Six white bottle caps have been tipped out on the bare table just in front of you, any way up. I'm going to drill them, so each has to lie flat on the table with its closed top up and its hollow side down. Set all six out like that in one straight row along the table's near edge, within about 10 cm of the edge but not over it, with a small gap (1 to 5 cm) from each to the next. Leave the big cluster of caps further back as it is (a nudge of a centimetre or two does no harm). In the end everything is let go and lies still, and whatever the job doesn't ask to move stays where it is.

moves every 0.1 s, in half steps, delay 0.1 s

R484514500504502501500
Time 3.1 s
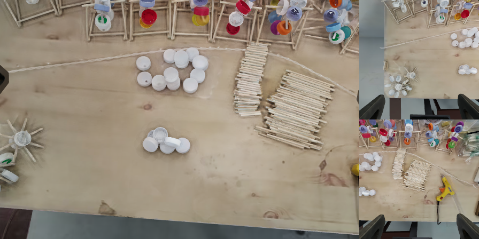C572 R566597291502586551600500495094 L431598300502588547600502493094

R468528501509504505500
R450542501515508508491
R440536504523512509491
R447528510529514508495
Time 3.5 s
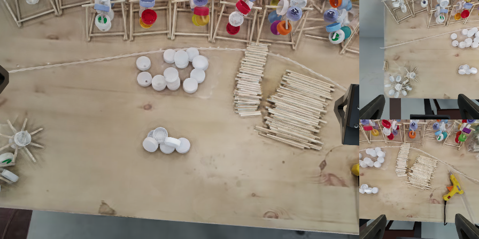C572 R558607289498587550600505497086 L431598300502588547600502493094

R450526517531518508493
R452528521531520508493
R449530523532522510500
R449530523534524511493
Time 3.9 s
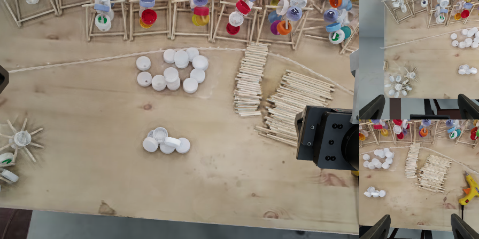C572 R547617289495582556599509495079 L431598300502588547600502493094

R451528525536526511494
R451524525536526513500
R451522527536526513493
R451522527536528515493
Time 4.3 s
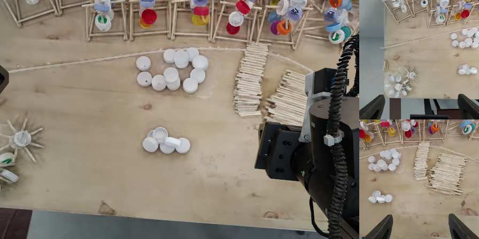C572 R536627289495577563599513492070 L431598300502588547600502493094

R451522527536528515500
R451520527537528517493
R449518527539528519493
R449520527539528519500
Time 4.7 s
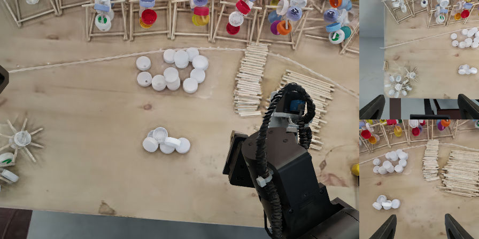C572 R526637289495570571598518489060 L431598300502588547600502493094

R447526528537528519493
R445526528535528519493
R445522528535526521500
R443522526538526523494
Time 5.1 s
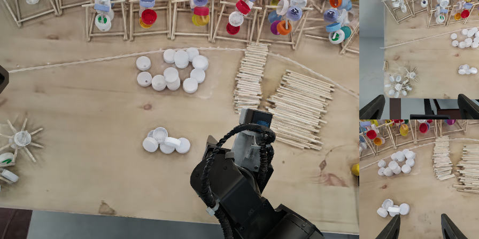C572 R516647289496563577596523486054 L431598300502588547600502493094

R443522524538526523494
R443520524536524523500
R465498523529522520500
R471494524525518517500
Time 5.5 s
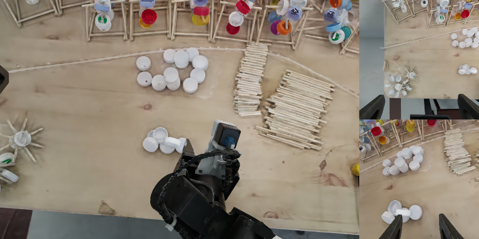C572 R506656291498556583594529483048 L431598300502588547600502493094

R473494524520516511500
R471508520515512504500
R468502519513510504500
R469486521515510508500
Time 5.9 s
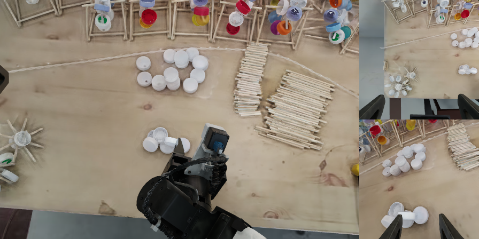C572 R503661292500554584594529481048 L431598300502588547600502493094

R471478522515508508500
R475480520513508504500
R478484519510508503500
R478486519508506501500
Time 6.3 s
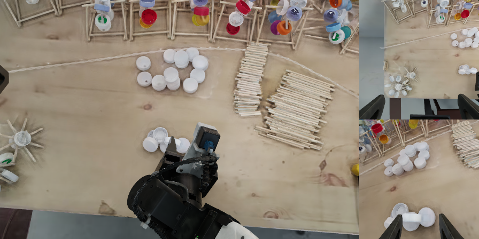C572 R500662294501552585593530481048 L431598300502588547600502493094

R480488517508506501500
R480490517506506499500
R484488514508506501500
R490484512508506501500
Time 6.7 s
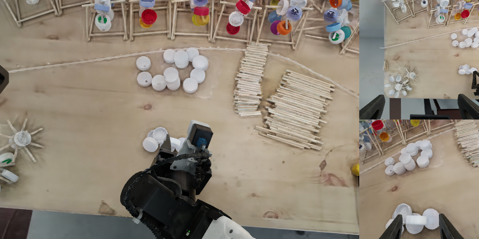C572 R498663295501553585594529481048 L431598300502588547600502493094

R495484509508506501500
R495482509508506501500
R495482509508506501500
R495482507508506501500
R495482507508506501500
R495482509508506501500
R495482509508506501500
R495482509508506501500
R495482509508506501500
R495482509508506501500
R495486507506506501500
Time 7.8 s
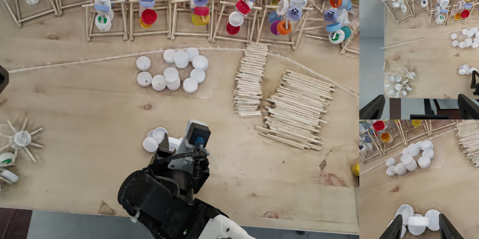C572 R497662295502551586593530481048 L431598300502588547600502493094

R499492504
hold
hold
hold
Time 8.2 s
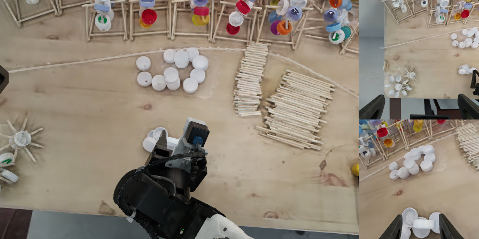C572 R496661296502550587593531480048 L431598300502588547600502493094

hold
hold
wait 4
R498514498497498496500
R493526497495498493500
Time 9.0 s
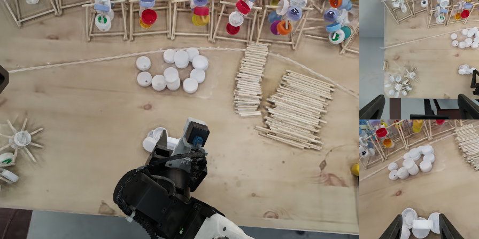C572 R497661296503550587593530479048 L431598300502588547600502493094

R490536497495496491500
R487536496495496491500
R492528497495498493500
R492520501497498494500
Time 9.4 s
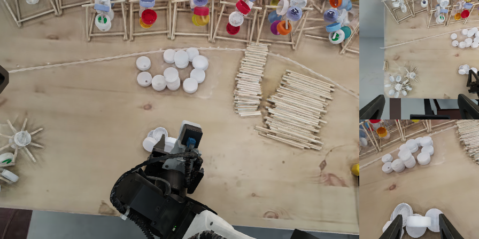C572 R496668295506553585595523479048 L431598300502588547600502493094

R494510503
R498508500
hold
hold
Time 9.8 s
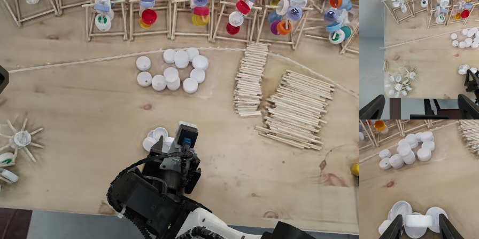C572 R495669295506554584595522479048 L431598300502588547600502493094

R498500500500500500476
R498500500500500500476
R498500500500500500487
R500502500500500500495
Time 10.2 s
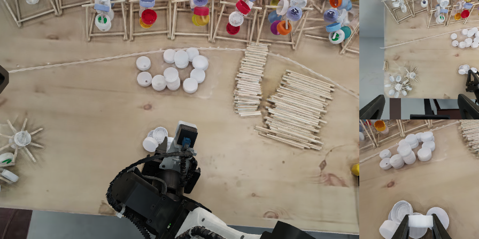C572 R495669296506554584595522479029 L431598300502588547600502493094

R502502500500500500495
R500502498500500500495
R500500498500500500505
hold
R501488496492500501500
R501476492486500500500
R503456479470500502500
R506438471458500506500
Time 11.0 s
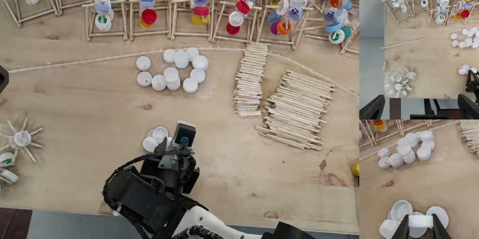C572 R495667295508557582596519478029 L431598300502588547600502493094

R522442456449500507500 L514516498503500495500
R542464442442500502500 L528532498507502493500
R565498434439502497500 L544550496512502488492
R569512432441502496500 L559550500522502483492
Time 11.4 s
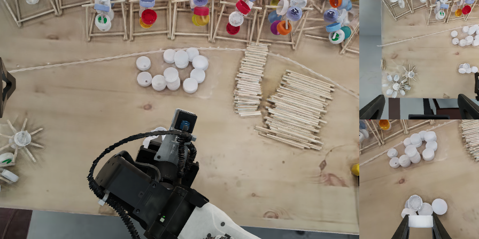C572 R495657291505572569595519474029 L434605298504589545600500492091

R560510437447500499500 L557540506528500482495
R552500442452500503500 L561538514529498480493
R547492445454500506500 L563538519531498477494
R545492447454500506500 L565542519531500475500
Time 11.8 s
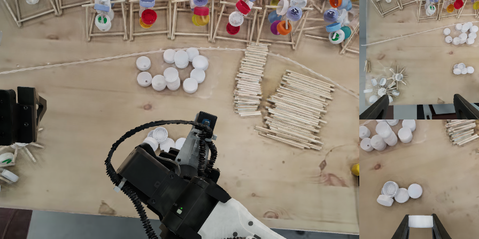C572 R504658284507585552595511469029 L443616296510585551599494490081

R545492445454500506500 L565542519531498475493
R544492441454498506500 L566538521533498473493
R542490442456496506500 L566534521533498473500
R542488440454494506500 L562534522533498475494
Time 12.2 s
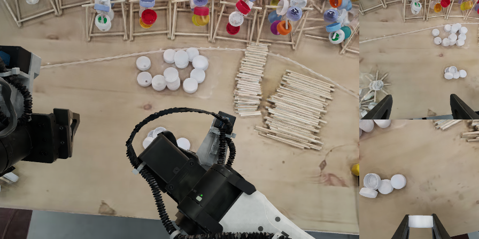C572 R510658278507593535593506465029 L452628294519580558598486488074

R542488440454494506500 L562534522533496475494
R540488440455494508500 L562534522533496475500
R541486436455494508500 L560532524533494475493
R539484434455494508500 L560528526535492473494
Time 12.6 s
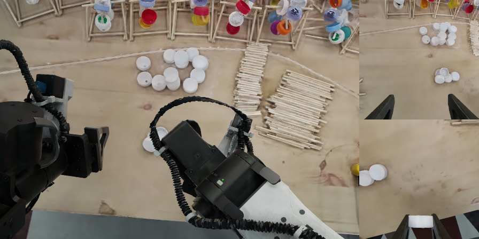C572 R517657273507598517593499463029 L462640293527573563596478483066

R539482434457494510500 L558524526535492473500
R539486434455494510500 L558524526535492473494
R541488434455494512500 L560520526536492471494
R537490436455494512500 L558518526534492471500
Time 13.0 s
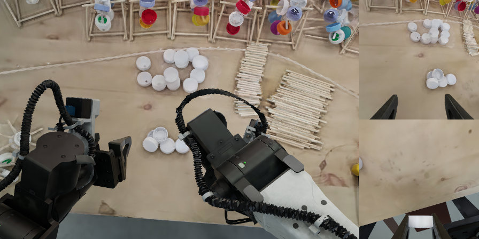C572 R524657267507600499593494463029 L471651292534564569594472480058

R520506453468494515500 L550516527529492476500
R505520467478494515500 L542510528523492479500
R497530476484494514500 L536498527522492481500
R497538480486496514500 L532492524520494483500
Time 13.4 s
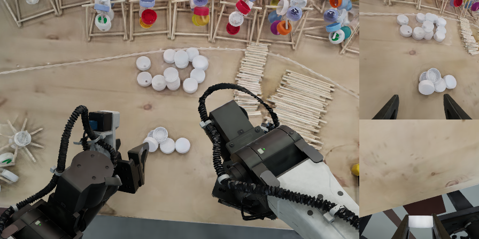C572 R526657265504600491593494465029 L478660293536560571593470479058

R497536482488498512500 L525488521518494485500
R494532487492498513500 L518492516512496488500
R492528489494498513500 L512494512509496491500
R492528489496498513500 L509496509507498495500
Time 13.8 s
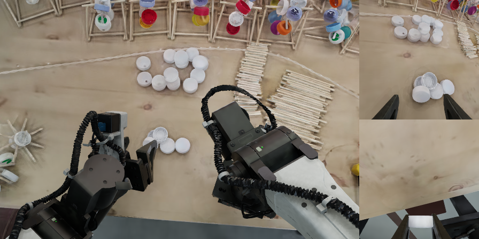C572 R526661266502600491594495465029 L481661295537556574592467479058

R492528489495498511500 L509502507504498497500
R492528489493498511500 L509504505
R492528489493500511500 L507506505502498498500
R494524487493500511500 L507500505
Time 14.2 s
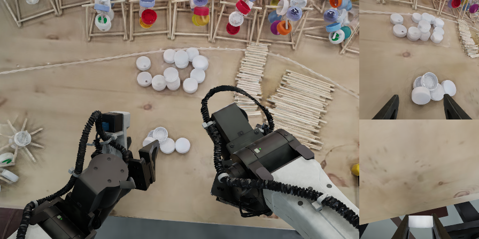C572 R525664267501600493594497465029 L481664295536558573593468479058

R496518482493500509500 L507494505
R497514480491500509500 L507490505505498495500
R499512480491500507500 L505490505505498495500
R501512478489500508500 L505492505
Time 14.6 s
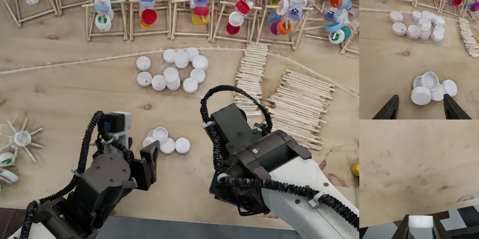C572 R525665268500600495594498465029 L481664295536558573593468479058

R501512476489500508500 L505492505
R501512476489500508500 L505492505
R501512476489500508500 L505492503
R501512476489500508500 L505492503
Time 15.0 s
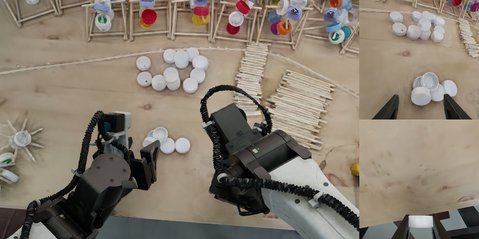C572 R525665268500600495594498465029 L482664295536557574592468479058

R501512476489500508500 L503494504
R499508480491498507500 L501494504
R498504488495498505500 L500496502
R497500494 L500496502
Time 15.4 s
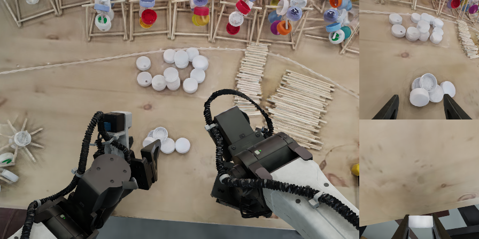C572 R525666266498600491594499465029 L482663295537557574592468479058

R499500496 L500496502
L500496502
hold
L500496502
hold
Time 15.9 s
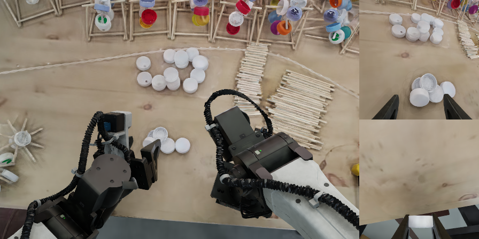C572 R525666266497600491594499466029 L482663295536556574592468479058

hold
hold
hold
hold
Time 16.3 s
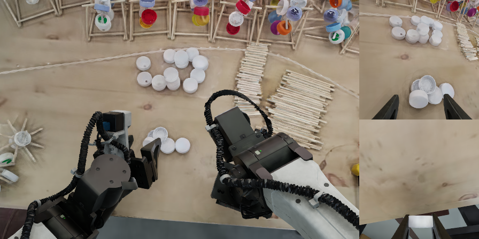C572 R525666265497599490594499466029 L482663295537555575592467479058

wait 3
R500508502 L507510503497504507500
R500518502504500501500 L513520506495506511500
R499526504 L520528509492508517500
R497530507507500503500 L524522515494510517500
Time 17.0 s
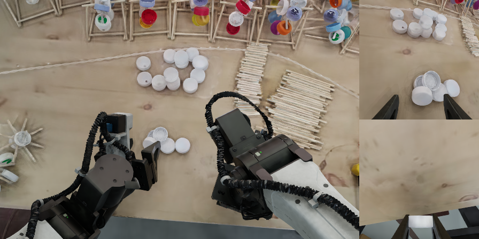C572 R526669264497599490594499466029 L482669294534562571594471480058

R495524511507500503500 L525508521500510514500
R495522511 L517508518500510514500
R495516511 L514504514502508512500
R495512511 L512502510501508510500
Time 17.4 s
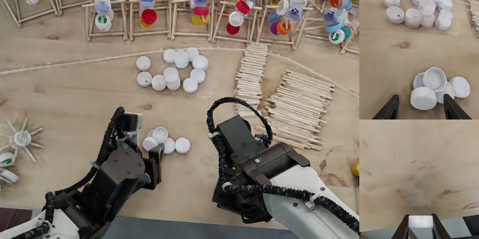C572 R525671265496600492594501466029 L484671295533564569595476478057

R497508508 L509500507501506508500
R497508507 L507500505499506506500
R499506504500500500515 L507500505499506506466
R498506502500500500515 L507500505499506506466
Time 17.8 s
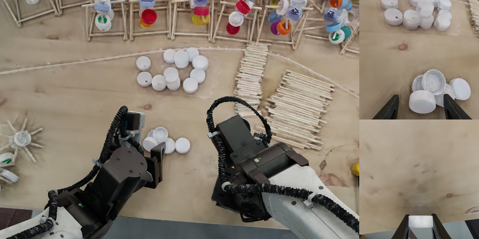C572 R525672265496600493594502466034 L484671296532564569595477478041

R498506502500500500510 L507500505499506504483
R498506502 L507498505499504504495
R498504502 L507498505501504504495
R498504502 L507498505499504504495
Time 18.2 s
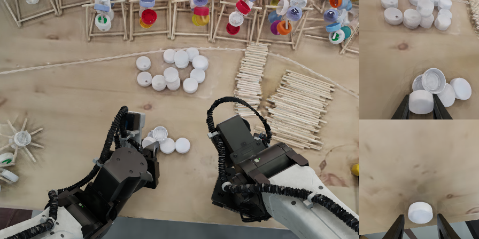C572 R525672265496600493594502466043 L484672296532565569595477477028

R498496502500504500500 L507490503495504507505
R498490502500510500500 L504480501489504508500
R499474504502518502500 L499462494478506513500
R499458506504526501500 L496442484470506514500
R496444513506534501500 L482444470458506518500
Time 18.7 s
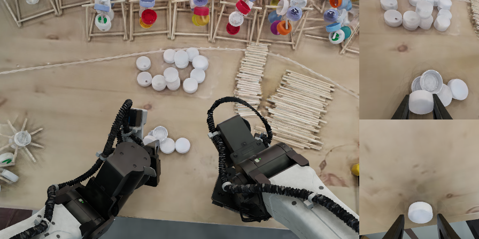C572 R525671265495600493593502462043 L485666297531568566595478478028

R489436520508540503500 L461462451447504524500
R476444534508542503500 L433492429437504529500
R469456541507544503500 L419506414433506530500
R459466552507544503500 L414506407433506528500
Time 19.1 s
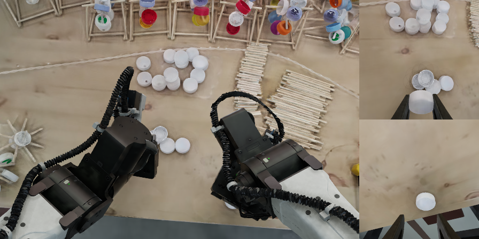C572 R523664269492600499585506447043 L480659293524582552597482483028

R454478559504546501500 L416498407435508525500
R448484560504544501500 L422490406439510523500
R444486564506544501500 L424484406440512521500
R441484571510544503500 L424482404440512519500
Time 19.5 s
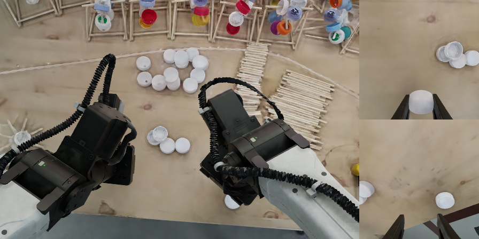C572 R517662277491600500573506432043 L468660285513595529599490488028

R440484577512544502500 L424478404438512519500
R440486579514544502500 L425478401438512519500
R443486581516544500500 L427480399436512517500
R444502575512540496500 L425492401436510517500
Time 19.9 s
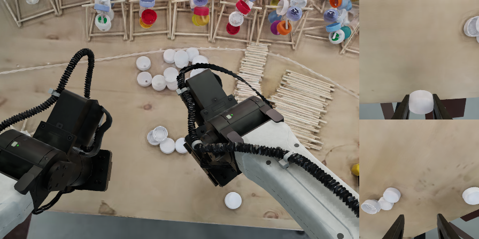C572 R509661286490599504558509419043 L457658277504600508599497489028

R447516568507534493500 L427498409437510515500
R461516552505524493500 L449494426451510511500
R475514536505516493500 L473502453468510504500
R483508525505512495500 L488510473482510501500
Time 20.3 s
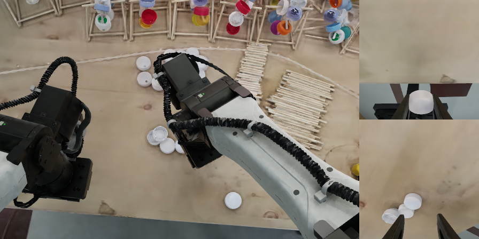C572 R504665292492600503549507413043 L449661270498599489599501489028

R483506523505508495500 L494518483488506500500
R481508523505506493500 L494524489492504499500
R483504523507504495500 L494516485492504499500
R485500520507502495500 L494514487492504499500
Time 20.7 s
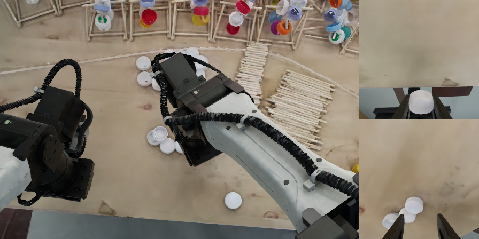C572 R503667293493600502547505412043 L449664271498600490599500487028

R486498518508502497500 L494512487492502499500
R486496518508504497500 L494514485492502499500
R486496518508504497500 L494516483492502499500
R486498518507502495500 L494516485492502499500
